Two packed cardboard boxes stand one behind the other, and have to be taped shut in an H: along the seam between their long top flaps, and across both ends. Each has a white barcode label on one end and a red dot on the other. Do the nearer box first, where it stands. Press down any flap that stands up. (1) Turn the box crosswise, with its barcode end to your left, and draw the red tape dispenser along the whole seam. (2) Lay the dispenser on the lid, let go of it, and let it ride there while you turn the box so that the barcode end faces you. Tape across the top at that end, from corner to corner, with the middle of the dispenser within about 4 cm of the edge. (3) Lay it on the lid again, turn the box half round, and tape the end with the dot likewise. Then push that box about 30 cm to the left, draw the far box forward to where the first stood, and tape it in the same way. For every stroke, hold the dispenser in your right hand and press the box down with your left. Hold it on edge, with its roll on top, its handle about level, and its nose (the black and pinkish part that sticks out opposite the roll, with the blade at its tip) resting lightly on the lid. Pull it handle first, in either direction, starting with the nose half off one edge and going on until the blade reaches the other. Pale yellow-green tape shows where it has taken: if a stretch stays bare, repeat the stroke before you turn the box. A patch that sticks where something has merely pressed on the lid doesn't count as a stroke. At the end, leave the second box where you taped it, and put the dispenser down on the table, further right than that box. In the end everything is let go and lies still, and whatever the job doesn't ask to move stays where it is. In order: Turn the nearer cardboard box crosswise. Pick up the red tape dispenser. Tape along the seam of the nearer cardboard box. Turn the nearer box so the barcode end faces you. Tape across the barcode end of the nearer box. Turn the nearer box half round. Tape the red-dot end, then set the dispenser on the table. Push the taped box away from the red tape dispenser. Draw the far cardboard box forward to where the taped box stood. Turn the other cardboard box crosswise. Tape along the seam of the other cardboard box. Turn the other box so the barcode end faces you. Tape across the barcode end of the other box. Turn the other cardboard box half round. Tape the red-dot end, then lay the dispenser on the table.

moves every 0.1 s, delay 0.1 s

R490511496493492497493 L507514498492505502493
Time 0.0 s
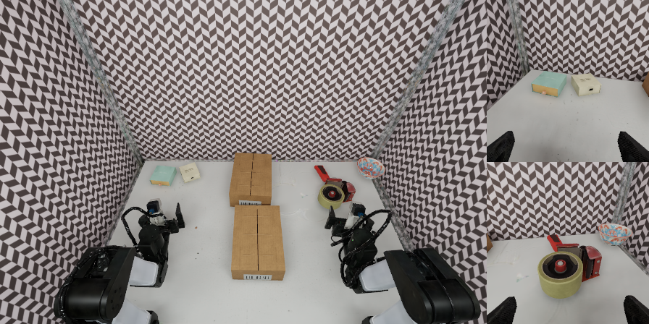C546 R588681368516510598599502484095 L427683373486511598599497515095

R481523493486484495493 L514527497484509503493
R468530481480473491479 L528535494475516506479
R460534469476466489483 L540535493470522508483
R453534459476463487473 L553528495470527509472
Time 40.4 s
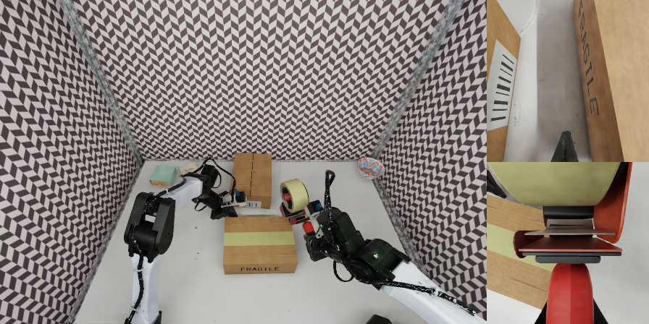C546 R546669337478575563596503529027 L490705373565576494493498400000

R485480520520546504490 L508490501503503497500
R484473521523544503490 L507490501503503497500
R486469521525543501490 L507490502503503497500
R490471519526542497490 L508490501503503497500
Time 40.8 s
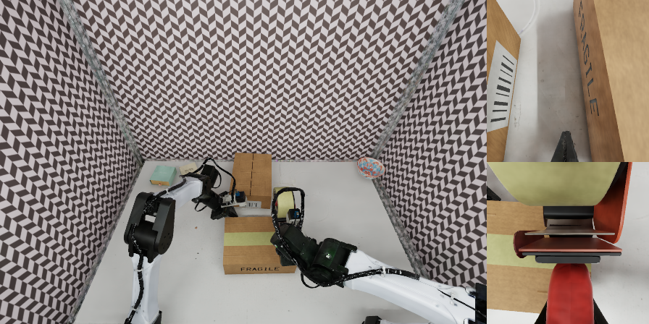C546 R531676334493577564600505505027 L490705373565575494493498400000

R496474517527540493490 L508490501503503497500
R500476515528538490490 L506490502503503498500
R503475515529534487490 L505491503503502498500
R503474517530529485490 L504492503503501499500
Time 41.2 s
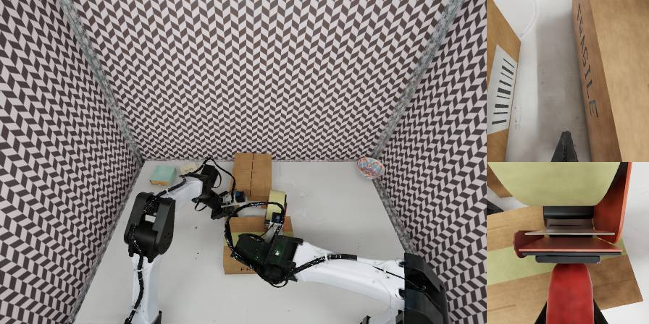C546 R517680332513577562596506472027 L491704373567574494491500400000

R503472520529519484490 L503495501
R503472523528510483490 L502496500
R513470522526505482490 L502496500
R520469521524503481490 L501496500
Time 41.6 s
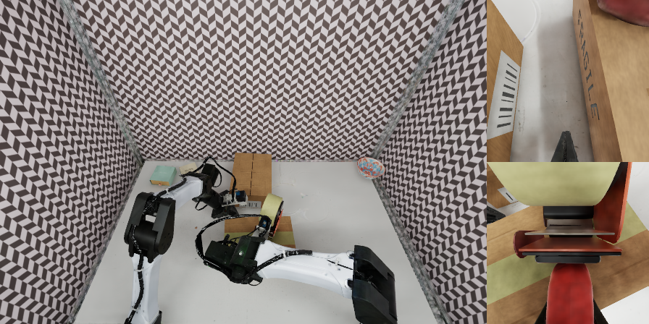C546 R509681333521575562591509459027 L491703373567574494491500400000

R525469520523501480490 L500497501
R526468520523501480490 L500497501
R526469521523500479490 L499497501
R526468521523500479490 L499497501
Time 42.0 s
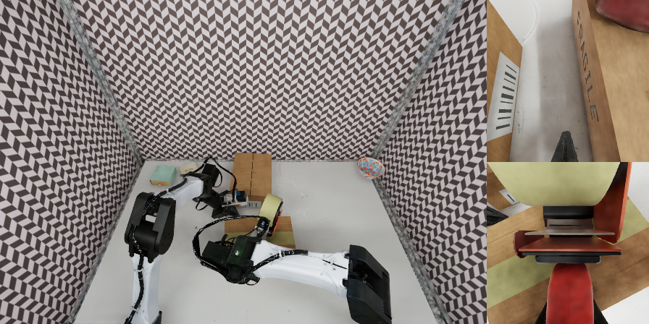C546 R508681333521575562590510457027 L492703373567574494490500400000

R525469521523500480490 L499497501
R524468521523499481490 L499497501
R521468521522499483490 L500497501
R518469521521499485490 L500497501
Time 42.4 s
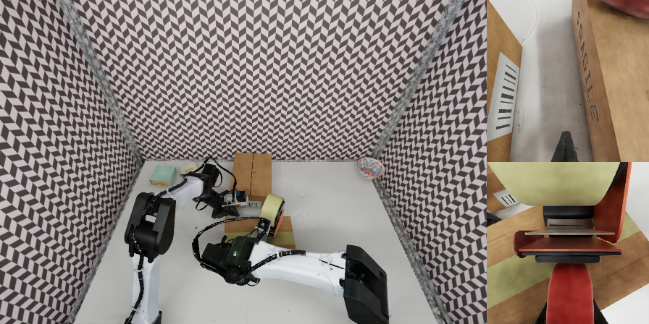C546 R510681333526573564590505457027 L492703373567574494490500400000

R515471520520499488490 L499497501
R511474519519499490490 L499498501
R508477518517498492490
R505480516516499494490
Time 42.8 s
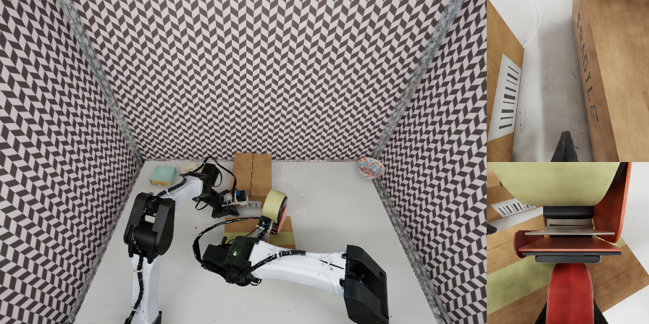C546 R513678334531567567590501457027 L492702373567574494490501400000

R504482514514499495490
R503485512512499496490
R502488510510499497490
R502490508508499498490
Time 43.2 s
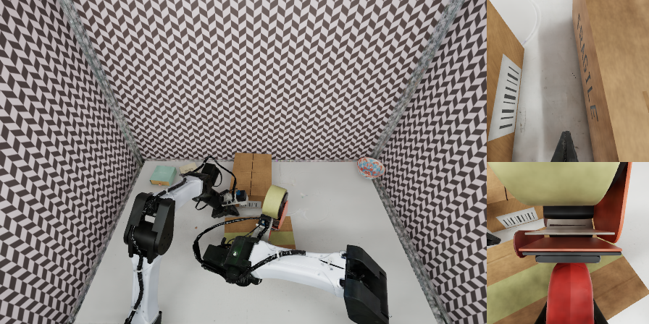C546 R514675336533561573591501458027 L492702373567574494490501400000

R501493505506499498490
R501496503503500499490
R500498502
hold
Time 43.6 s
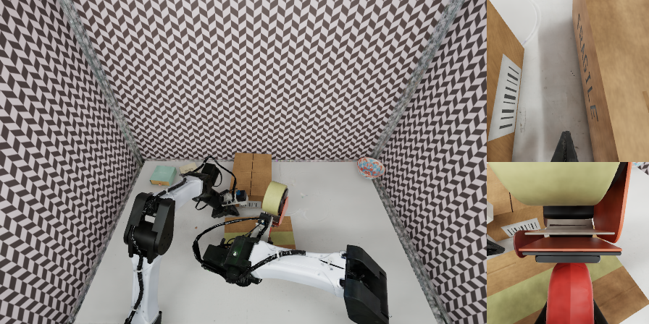C546 R514673338533556576591502459027 L492702373567574494490501400000

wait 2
R498507500
R497513500500500502490
R497523500
R497532500
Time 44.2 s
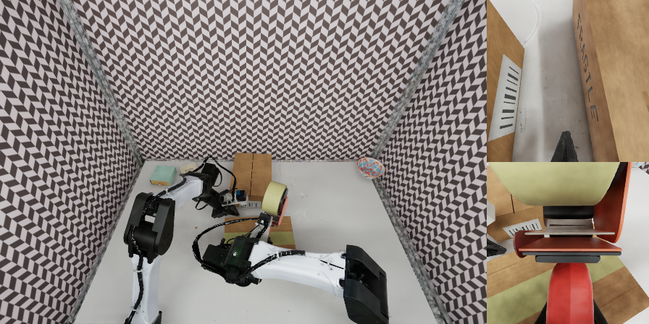C546 R514674338533556576591503459027 L492702373567574494490501400000

R498534499
R497532500
R499527499499500500490
R499523499
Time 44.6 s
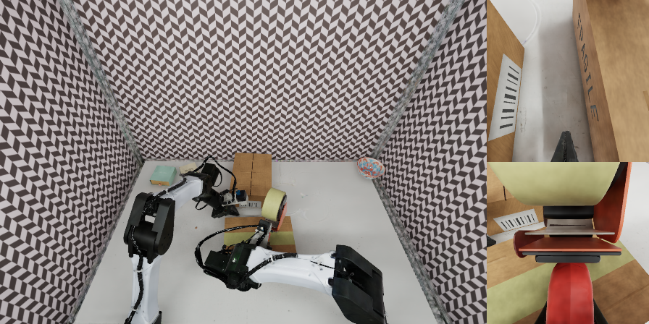C546 R514683338533556576591502459027 L492702373567574494490501400000

R500518499499500499505
R502515498
R502511498498500498534
R503508498498500498533
